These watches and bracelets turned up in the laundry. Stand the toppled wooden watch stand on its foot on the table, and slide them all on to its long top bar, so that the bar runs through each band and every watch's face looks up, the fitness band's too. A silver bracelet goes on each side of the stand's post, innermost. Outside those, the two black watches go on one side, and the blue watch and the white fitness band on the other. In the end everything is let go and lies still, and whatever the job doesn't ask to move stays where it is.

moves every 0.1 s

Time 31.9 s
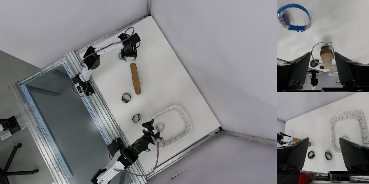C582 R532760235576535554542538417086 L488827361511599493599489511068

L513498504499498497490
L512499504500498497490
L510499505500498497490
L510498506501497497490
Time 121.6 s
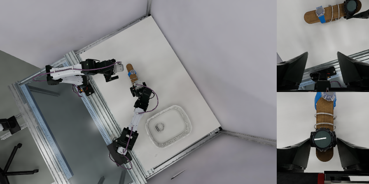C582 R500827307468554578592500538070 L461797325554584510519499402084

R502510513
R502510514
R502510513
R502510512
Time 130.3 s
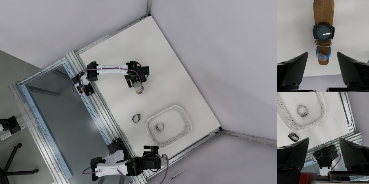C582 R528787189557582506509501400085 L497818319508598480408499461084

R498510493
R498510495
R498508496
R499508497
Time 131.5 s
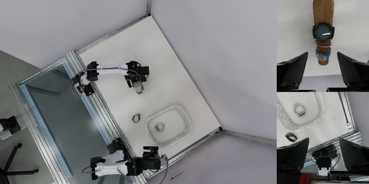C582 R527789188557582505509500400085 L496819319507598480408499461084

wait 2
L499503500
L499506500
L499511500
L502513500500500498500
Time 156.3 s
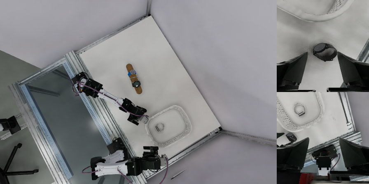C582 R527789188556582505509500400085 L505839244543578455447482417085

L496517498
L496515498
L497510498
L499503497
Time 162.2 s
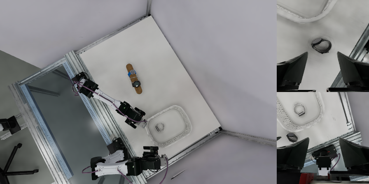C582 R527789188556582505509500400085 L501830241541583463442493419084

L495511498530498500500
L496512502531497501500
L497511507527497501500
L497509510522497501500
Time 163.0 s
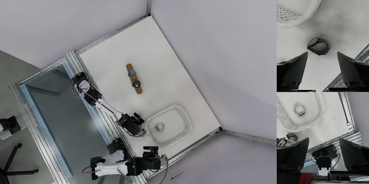C582 R527789188556582505509500400085 L499836237540591488442516420084

L506518508505498499500
L507520508505498499500
L506518508505498500500
L507517509505498500500
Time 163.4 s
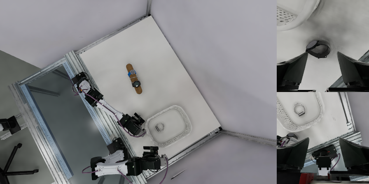C582 R527789188556582505509500400085 L500839237540591489441516421084

L507515509504498499500
L507514508504498499500
L506514507504498499500
L505515507504498499500
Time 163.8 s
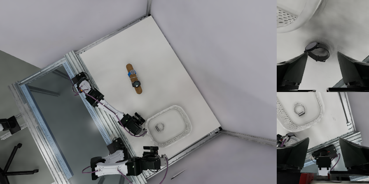C582 R527789188556582505509500400085 L501841238541591490442517421084

L505516507504498500500
L504514507504498500500
L503512507504499500500
L503509507503499500500
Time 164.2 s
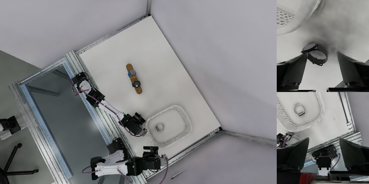C582 R527789188556582505509500400085 L501843238541591490442517421084

L503508507503499499500
L502508507503498500500
L502508507503498500500
L501506506503498500500
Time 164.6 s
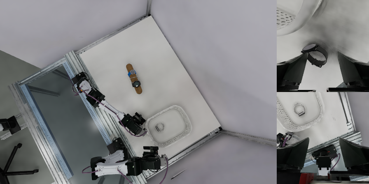C582 R527789188556582505509500400085 L502844238541591491442518421084

L501506505503499500500
L500505504
L500502502
L500501502
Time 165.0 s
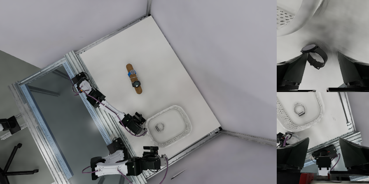C582 R527789188556582505509500400085 L502845239541591492442519421084

L500501502
L500501502
L500501502
L500502502
L500501502
L500501502
L500501502
L500502502
L500501502501499500476
L500501502501499500476
L499501501501500501482
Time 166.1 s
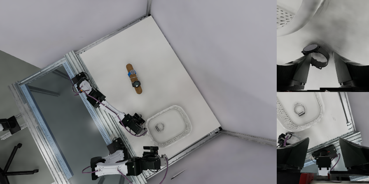C582 R527789188556582505509500400085 L502845240542591493443520420062

hold
hold
hold
hold
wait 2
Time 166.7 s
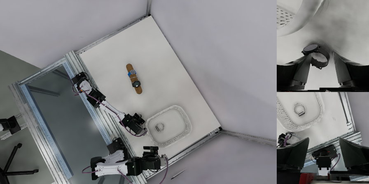C582 R527789188556582505509500400085 L502845240541591494443520421061

hold
hold
L498500499499500500487
L497500497499500500487
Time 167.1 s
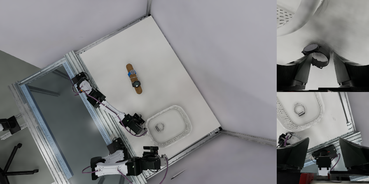C582 R527789188556582505509500400085 L502845240541591494443520421054

L497500496499500500478
L497500494499500499486
L497500493498500499478
L497499491498500499487
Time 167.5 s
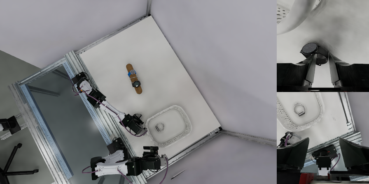C582 R527789188556582505509500400085 L501846240540592495443520421029

L497499491498500499479
L497499490498500499487
L498498491498499498479
L499496491497499498487
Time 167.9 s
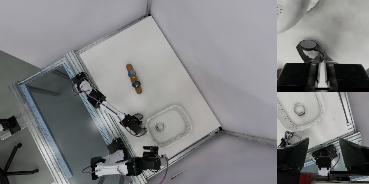C582 R527789188556582505509500400085 L501847240539592495442521421006

L499496491497499498494
L499496491497499498495
L500496491497499498495
L500496492497499498495
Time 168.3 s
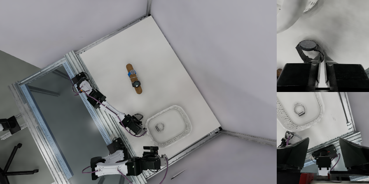C582 R527789188556582505509500400085 L501847240539592495442520421006

L500496493498499498495
L501496495498500498495
L502496497
L503496499
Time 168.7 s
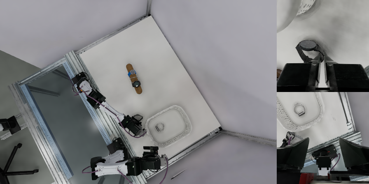C582 R527789188556582505509500400085 L500846238540591494443520421006

L503497500
L501497501
L501497501
L500497501
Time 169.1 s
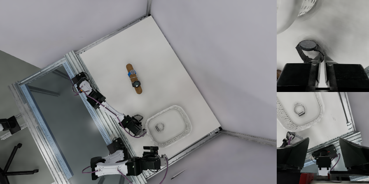C582 R527789188556582505509500400085 L500846238541591494443520420006

L500497500
L500497500
L500497500
L500497500
L500497500
L500497500
L500497500
L500492500
L500487500
L500476500
L500465500
L500463500499497499495
L501463500498494498495
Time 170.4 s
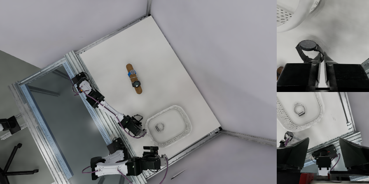C582 R527789188556582505509500400085 L500841238541591494443520420006

L497474504497487497495
L495485508497481497495
L494492512497476496495
L493497515497473496495
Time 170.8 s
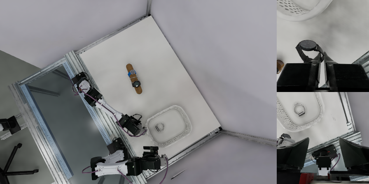C582 R527789188556582505509500400085 L499836240543590496456518412006

L494499514497472495495
L496498512497471494495
L498496511496471493495
L498496511496471492495
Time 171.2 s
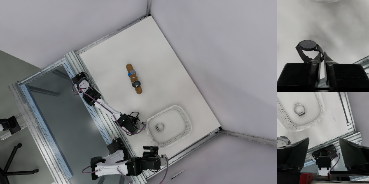C582 R527789188556582505509500400085 L496837243544590505478516404006

L497496512496470492495
L497496512496470492495
L498496512497470492495
L496497514497470493495
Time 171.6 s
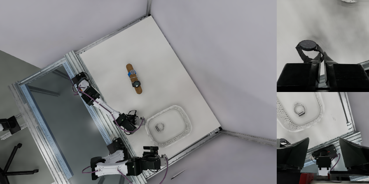C582 R527789188556582505509500400085 L494837245547588511504511401006

L495498516498470494495
L492499518499470494495
L492498519500470495495
L491499520500471495495
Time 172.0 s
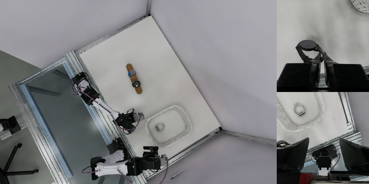C582 R527789188556582505509500400085 L492837248546586519530505405006

L490498520500471495495
L490499521500471495495
L490499520501472495495
L491500520501473495495
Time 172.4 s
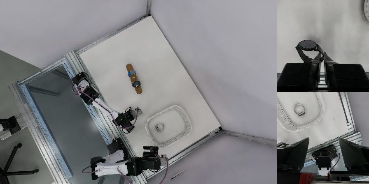C582 R527789188556582505509500400085 L490838251544586526553499415006

L492504518502479496495
L493508516504485497495
L496511514505490498495
L498511512505494499495
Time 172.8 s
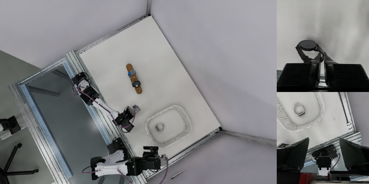C582 R527789188556582505509500400085 L489840252541586530564496423006

L499511511506496499495
L499512511506497499495
L501513509506498499495
L501515509506498499495
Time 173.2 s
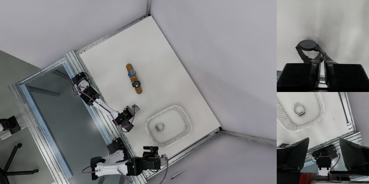C582 R527789188556582505509500400085 L488842253541586531565497424006

L502513508506498499495
L501514508506498499495
L501515509506499500495
L500514509506499500495
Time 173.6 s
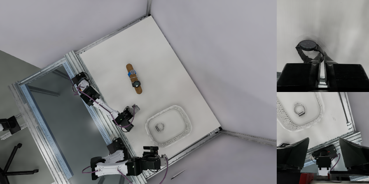C582 R527789188556582505509500400085 L488843253542586530565495424006

L500513509507499500495
L500511509507499500495
L500511509507499500495
L500511509507499501495
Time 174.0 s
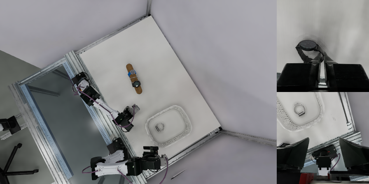C582 R527789188556582505509500400085 L488843253542586530565495424006

L500511510507499501495
L499511509507499501495
L499509507505499501495
L499505505503499501495
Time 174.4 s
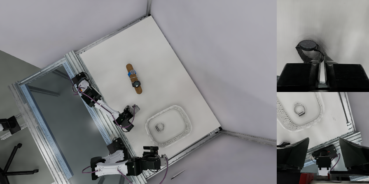C582 R527789188556582505509500400085 L489846255542584534565498424006

L499500502
hold
hold
hold
